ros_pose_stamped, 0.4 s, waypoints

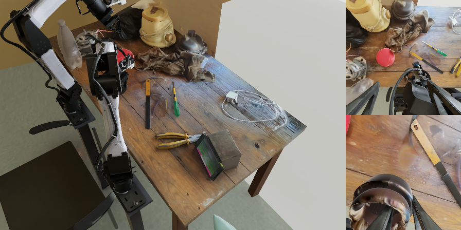R 227 190 66, 23 7 -97, 34 -94 2, 32. L 277 279 314, 47 0 -88, 2 -100 1, 92. Camera -117 -688 891, 39 54 -75, 81 -59 0
right_pose: {position: {x: 0.2266, y: 0.1899, z: 0.0657}, orientation: {x: -0.978, y: -0.171, z: -0.122, w: 0.013}}
right_gripper: {position: 0.0315}
left_pose: {position: {x: 0.2769, y: 0.2785, z: 0.3144}, orientation: {x: 0.971, y: 0.010, z: 0.240, w: 0.004}}
left_gripper: {position: 0.0918}

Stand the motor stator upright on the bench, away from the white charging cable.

right_pose: {position: {x: 0.2133, y: 0.1921, z: 0.0397}, orientation: {x: -0.978, y: -0.189, z: -0.091, w: 0.008}}
right_gripper: {position: 0.0000}
left_pose: {position: {x: 0.2769, y: 0.2785, z: 0.3145}, orientation: {x: 0.971, y: 0.010, z: 0.240, w: 0.003}}
